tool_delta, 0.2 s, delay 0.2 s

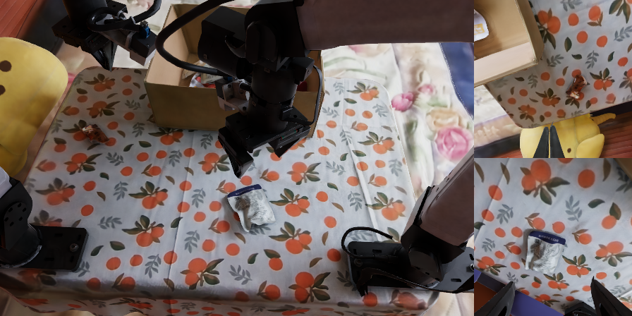R 36 460 324, -7 100 -7, 82 10 57, 76. L -222 405 489, -1 100 -1, -44 -1 -90, 0. Camera 557, 0 81 58, 100 0 0

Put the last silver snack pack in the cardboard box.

R481488517499502520505 L517480487499500489500
